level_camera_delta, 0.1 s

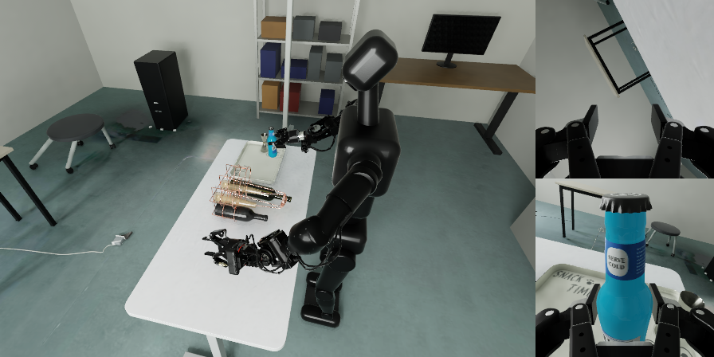R 13 856 1360, -95 28 17, 12 -21 97, 54. L -235 884 659, -89 30 34, 9 86 -51, 57. Camera 1020, 0 64 77, 100 0 0

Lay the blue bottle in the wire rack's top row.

R505489468525477496459 L500500500500500500499
